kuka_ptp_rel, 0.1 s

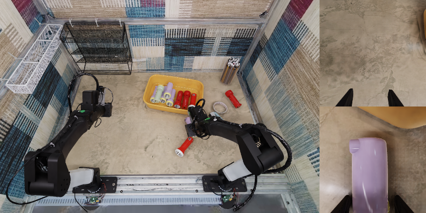R joints 26 85 38 -19 6 10, 282 -188 15, 39 8 -92, 25 -97 3, 57. L joints -4 71 46 -20 0 0, 356 277 140, 70 -6 -71, -9 -100 0, 47. Camera -158 -4 892, 56 0 -83, -1 -100 -1

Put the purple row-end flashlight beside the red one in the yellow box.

R: PTP_REL {A1 -0.09, A2 0.25, A3 -0.01, A4 0.20, A5 -0.18, A6 -0.12}
R: GRIP(57.8)
L: GRIP(46.1)
